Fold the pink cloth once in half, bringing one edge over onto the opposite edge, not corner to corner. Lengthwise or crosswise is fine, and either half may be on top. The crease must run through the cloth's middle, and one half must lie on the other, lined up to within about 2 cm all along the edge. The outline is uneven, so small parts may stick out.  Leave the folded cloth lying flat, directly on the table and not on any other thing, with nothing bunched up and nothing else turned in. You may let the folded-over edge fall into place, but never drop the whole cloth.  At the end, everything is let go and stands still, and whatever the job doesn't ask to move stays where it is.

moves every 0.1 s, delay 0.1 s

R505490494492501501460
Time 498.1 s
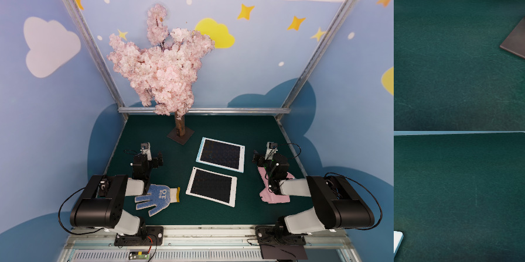C550 R596679360510537592599498490095 L438682359493539592600500508095

R510481489484501503460
R516472484479502504475
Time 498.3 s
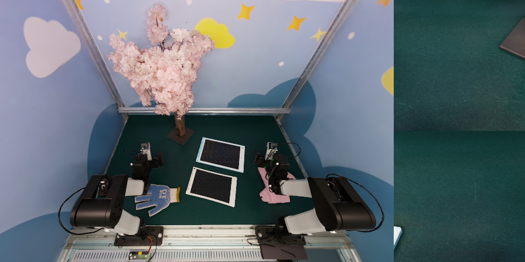C550 R597678360511540591599498489066 L438682359493539592600500508095

R518476478474501505500
R517500467465500505500
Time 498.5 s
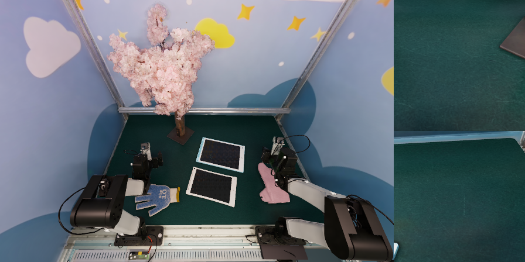C550 R602664360513543589599500486052 L438682359493539592600500508095

R517513459460499506500
R516514456460499506500
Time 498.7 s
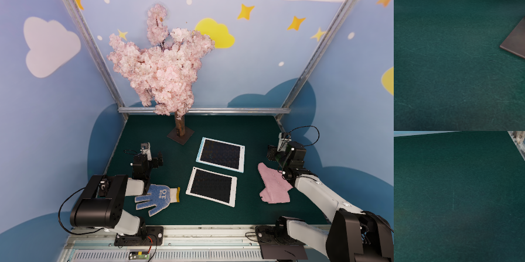C550 R605664358514554583599500484052 L438682359493539592600500508095

R516508455463498506500
R516506455465498507500
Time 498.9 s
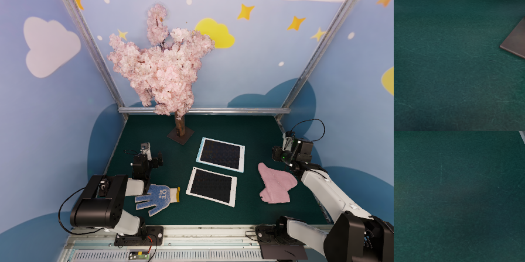C550 R610663353513567573598499482052 L438682359493539592600500508095

R516508455465498507500
R515510455465498508500
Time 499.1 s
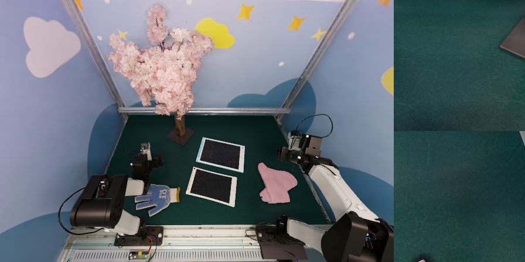C550 R614662348513577562598499481052 L438682359493539592600500508095

R514508455466497508500
R506506464475496506500
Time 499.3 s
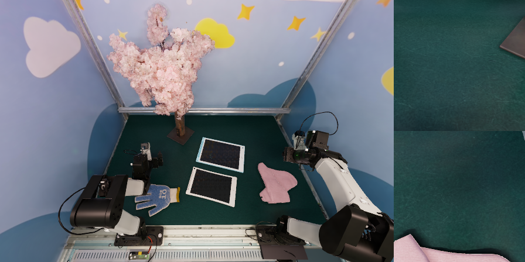C550 R619662343511586549598499480052 L438682359493539592600500508095

R505505466478496506500
R504505468479497506500
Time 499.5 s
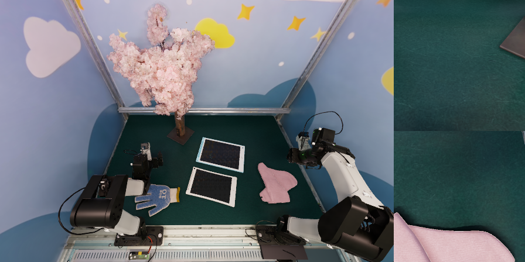C550 R622662339509592539598499479052 L438682359493539592600500508095

R507502473480498505500
R505501479485498504500
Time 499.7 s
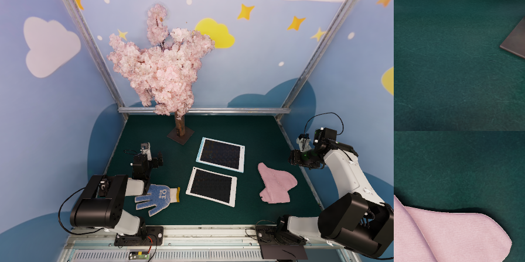C550 R623663335507595531598499480052 L438682359493539592600500508095

R503501480487498503500
R503500481488498503500
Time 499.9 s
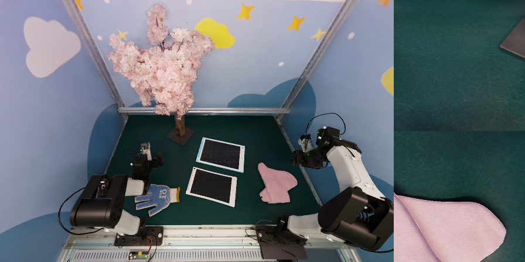C550 R624663333505597524598500480052 L438682359493539592600500508095

R505500483489499502500
R505500484489499502500
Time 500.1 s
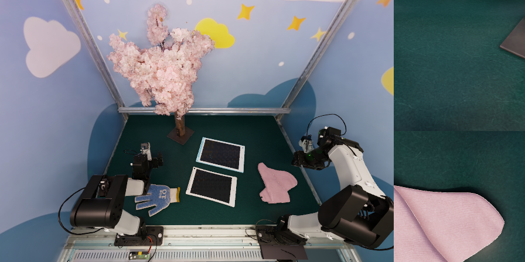C550 R625663331504598520598500480052 L438682359493539592600500508095

R504500485490498502500
R504499486490498502500
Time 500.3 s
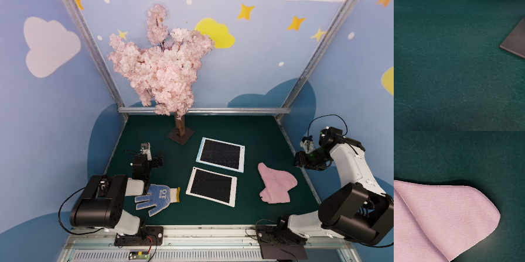C550 R627663330504599516598500480052 L438682359493539592600500508095

R504499486490499502500
R502499487491499502500
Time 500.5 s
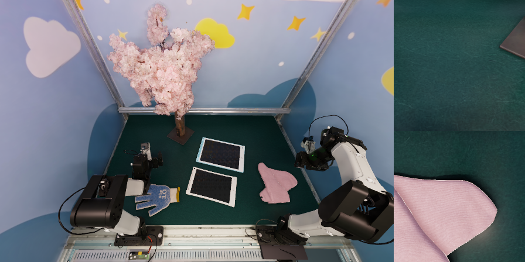C550 R628663329503599513598499480052 L438682359493539592600500508095

R500500489493499502500
R499500491495499502500
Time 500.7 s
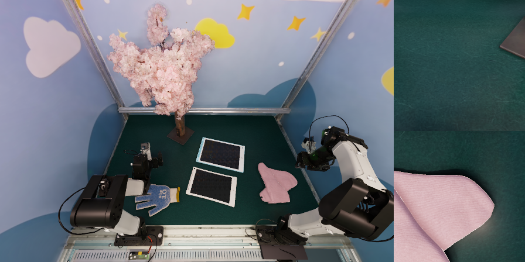C550 R628663328503599510598499480052 L438682359493539592600500508095

R498499493496499501500
R498499494496499501500
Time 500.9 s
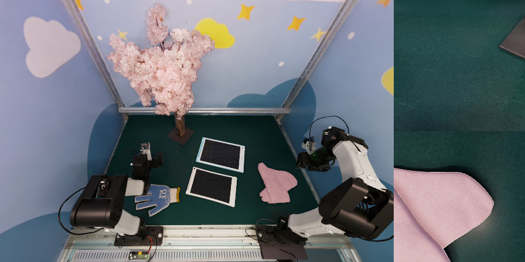C550 R628663327503599510598499480052 L438682359493539592600500508095

R498499495497499501500
R498499495497499501500
R498499495497499501500
R498499495497499501500
R498499495497499501500
R498499495497499501500
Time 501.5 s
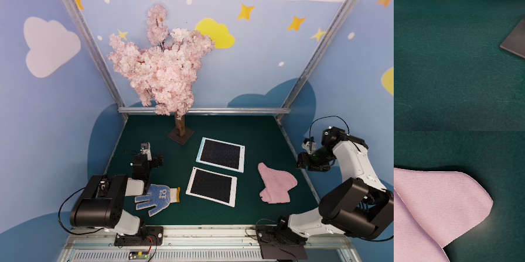C550 R628663327503599510598499480052 L438682359493539592600500508095

R498499496497499501500
R499500498
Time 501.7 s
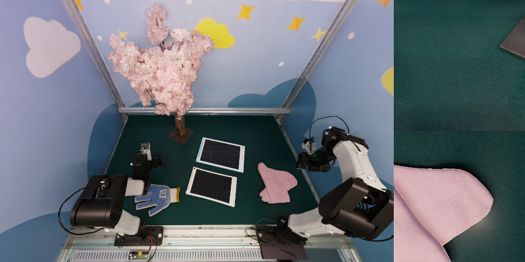C550 R628663327502600508598499480052 L438682359493539592600500508095

hold
hold
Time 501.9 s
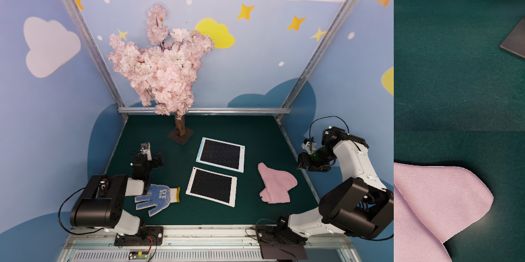C550 R628663326502600508598499480052 L438682359493539592600500508095

hold
hold
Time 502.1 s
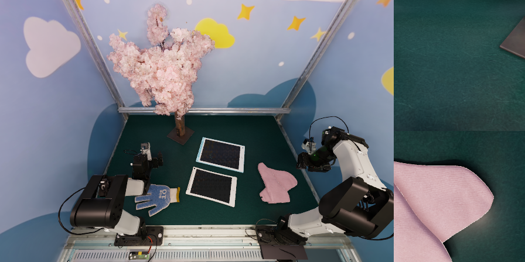C550 R628663326502600507598499481052 L438682359493539592600500508095

R506513497498500501500
R512527495497500501500
R516535493496501501500
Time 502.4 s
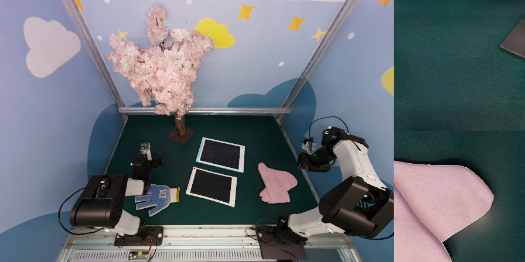C550 R629664326502600506598500481052 L438682359493539592600500508095

R515543493495501501500
R514544497496501500500
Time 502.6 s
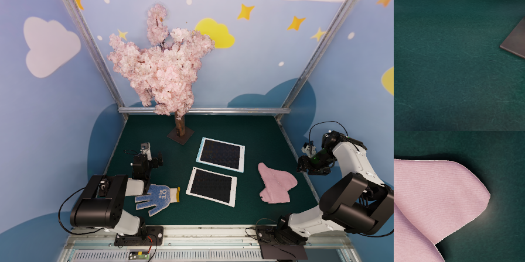C550 R632671324500600502598501479052 L438682359493539592600500508095

R513542498496500500500
R511542499
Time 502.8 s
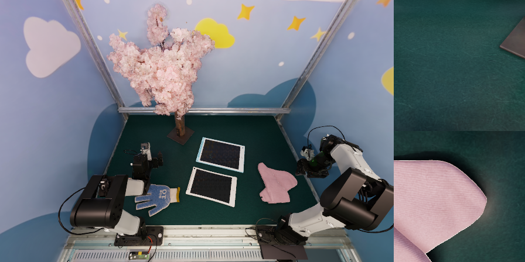C550 R633676323499600499598501479052 L438682359493539592600500508095

R510540499
R507537499
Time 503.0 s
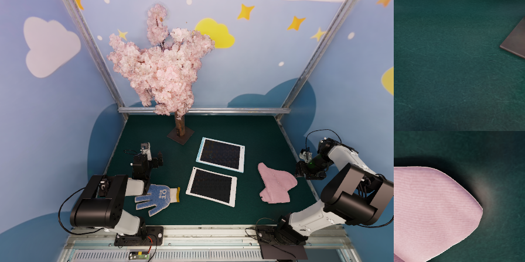C550 R635682323499600498598500479052 L438682359493539592600500508095

R505526500
R504522502
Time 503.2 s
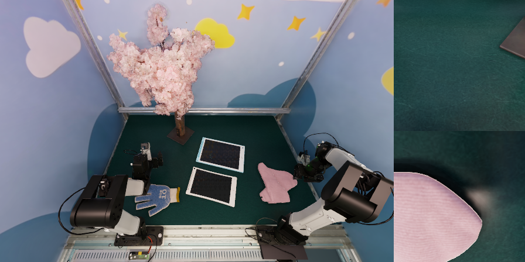C550 R636689323499600497598500479052 L438682359493539592600500508095

R503520501
R502521499
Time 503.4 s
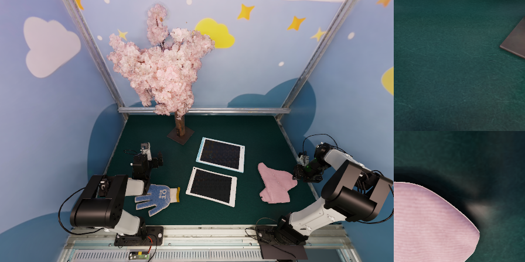C550 R636690324500600499598500479052 L438682359493539592600500508095

R501520497
R500516497
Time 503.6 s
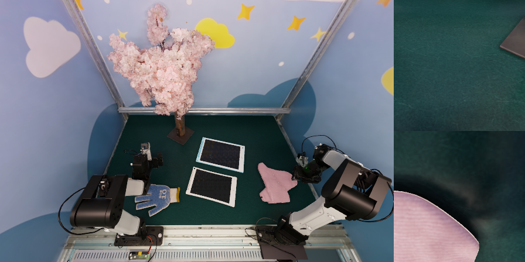C550 R637693324500600498598500479052 L438682359493539592600500508095

R500514497
R499514497
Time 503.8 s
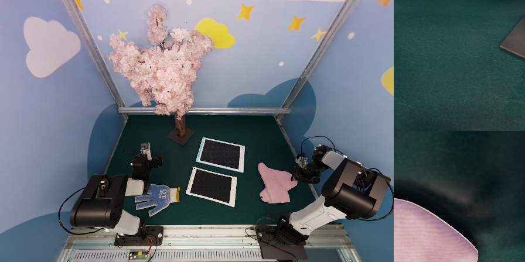C550 R637694324500600499598499479052 L438682359493539592600500508095

R499515496
R498516496
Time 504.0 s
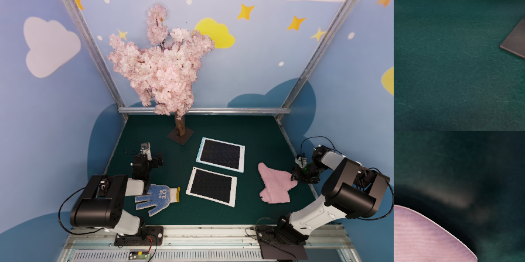C550 R637695324501600499598499480052 L438682359493539592600500508095

R498514495
R497512494
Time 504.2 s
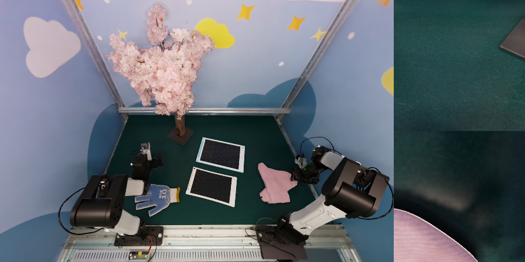C550 R637696324501600499598499480052 L438682359493539592600500508095

R497511494
R497510494
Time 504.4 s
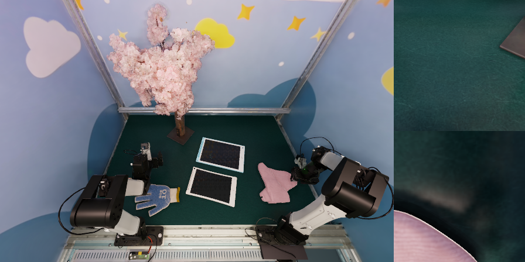C550 R637697324501600499598499480052 L438682359493539592600500508095

R497510494
R497510494
R497510494
R497510494
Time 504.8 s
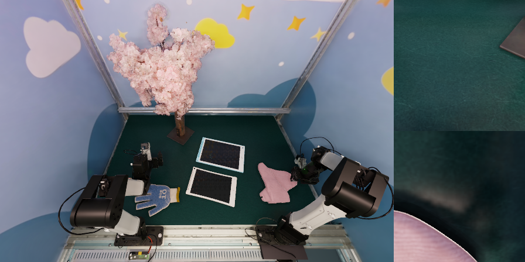C550 R637697324501600500598499480052 L438682359493539592600500508095

R497509495
R497507495
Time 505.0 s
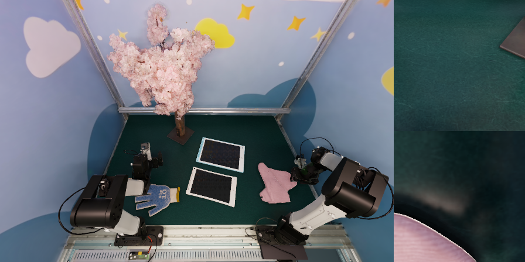C550 R637697324501600500598499479052 L438682359493539592600500508095

R497505495
R497505495
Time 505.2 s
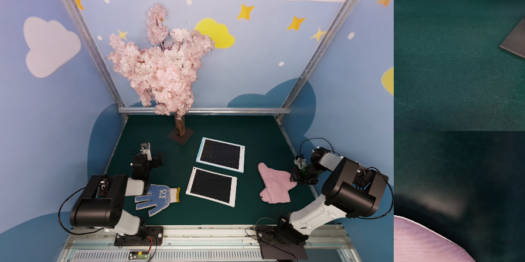C550 R637698324501600500598500479052 L438682359493539592600500508095

R497505495
R497505495
R497504495
R497504495
R497504495
R497504495
R497504495
R497504495
R497504495498500501495
R497504495498500501495
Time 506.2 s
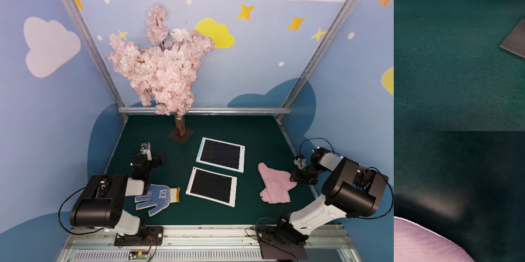C550 R637698324500600501598500479051 L438682359493539592600500508095

R498504495498500501490
R499503495497500500490
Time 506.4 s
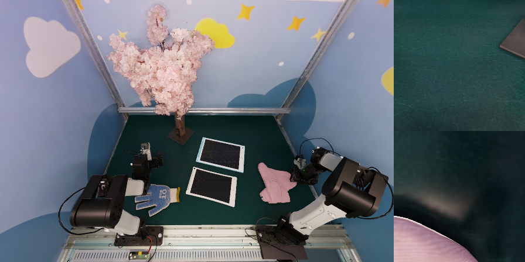C550 R636698324499600501598502479045 L438682359493539592600500508095

R500503495497500499490
R502503494497500498490
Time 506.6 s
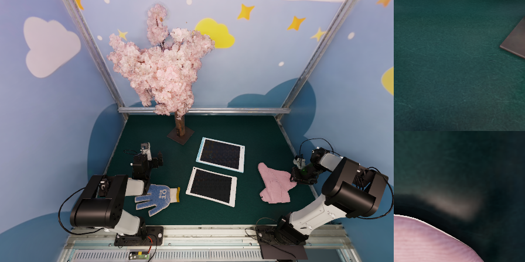C550 R635698324497600502598503479039 L438682359493539592600500508095

R503503494496500498490
R505503493496501497490
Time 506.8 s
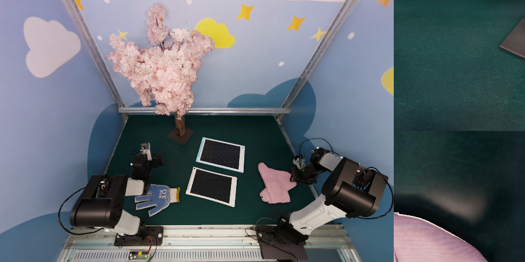C550 R635698324497600502598504479033 L438682359493539592600500508095

R504503494496501497490
R503503494496500498490
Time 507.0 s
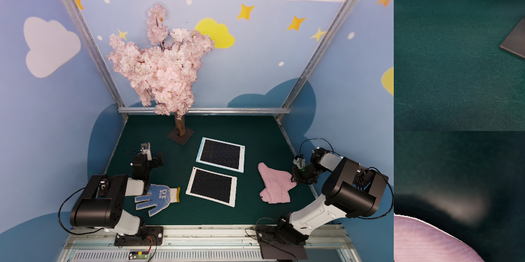C550 R636698324497600502598503479028 L438682359493539592600500508095

R502503494496500498490
R501503494497500499490
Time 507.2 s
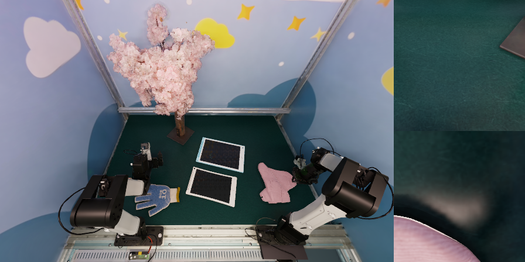C550 R637698324499600501598501479020 L438682359493539592600500508095

R499504495497500500490
R498504495497500500492
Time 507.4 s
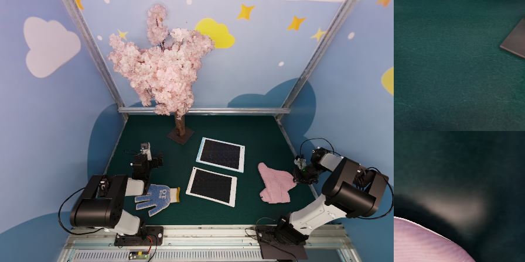C550 R637698324500600501598500479015 L438682359493539592600500508095

R497504496498500501494
R496504496498500501494
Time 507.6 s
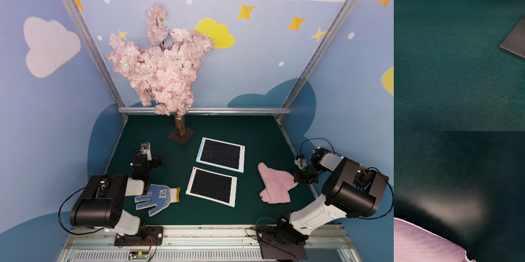C550 R638698324501600501598499479011 L438682359493539592600500508095

R496504496498500501495
R495504496498500502495
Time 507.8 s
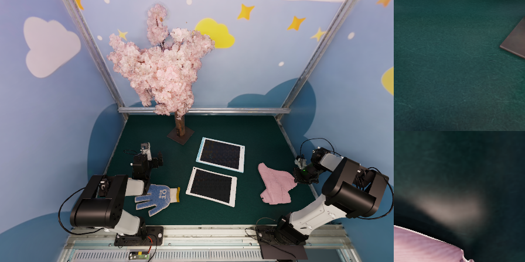C550 R638698324501600501598499479010 L438682359493539592600500508095

R495504495498500502495
R495504495497500502495
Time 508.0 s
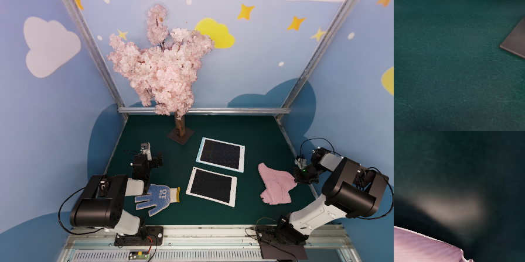C550 R638698324501600501598499479009 L438682359493539592600500508095

R497496499499500500505
R499487503501500498500
R500479505502500496500
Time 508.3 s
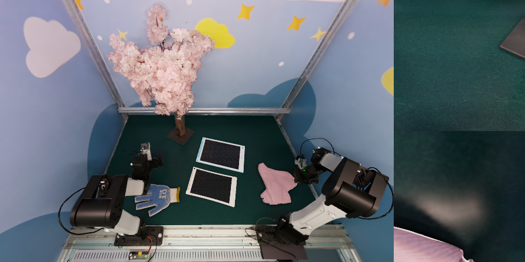C550 R638698324501600501598499479009 L438682359493539592600500508095

R501471506502500493500
R497461506501500490500
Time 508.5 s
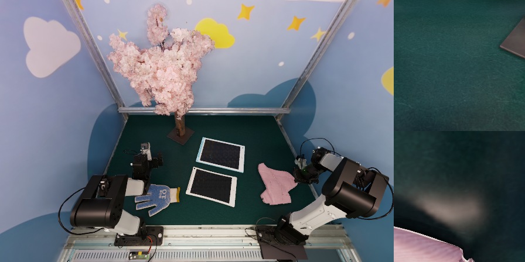C550 R638697324502600500598498479009 L438682359493539592600500508095

R494453507501501487500
R490448508501502484500
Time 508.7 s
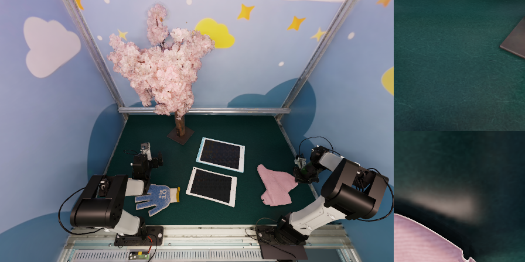C550 R637695324506600499598494481009 L438682359493539592600500508095

R487448506500503483500
R481449506499504482500
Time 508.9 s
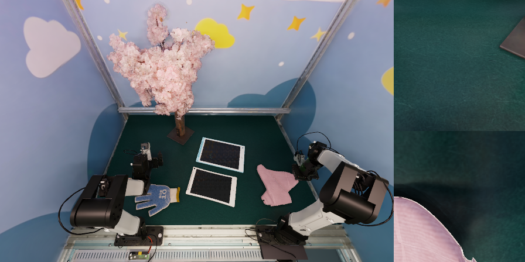C550 R634689325513599499598487482009 L438682359493539592600500508095

R476450505499504481500
R484460503501505486500
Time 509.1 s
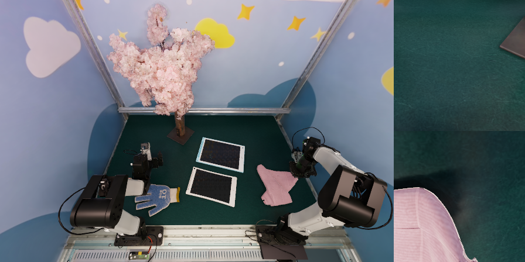C550 R630684326520598496597479484009 L438682359493539592600500508095

R494470500503506490500
R504478498504507494500
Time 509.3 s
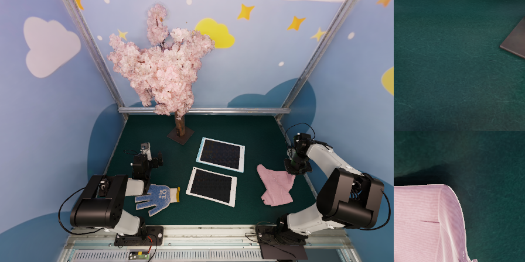C550 R626680327526596495595474486009 L438682359493539592600500508095

R505481499504505495500
R504481501505504496500
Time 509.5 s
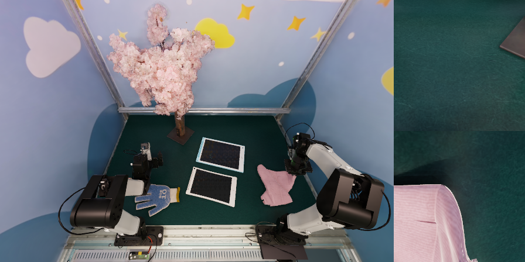C550 R626680326528596494595472484009 L438682359493539592600500508095

R503481502505503497500
R503482503505503497500
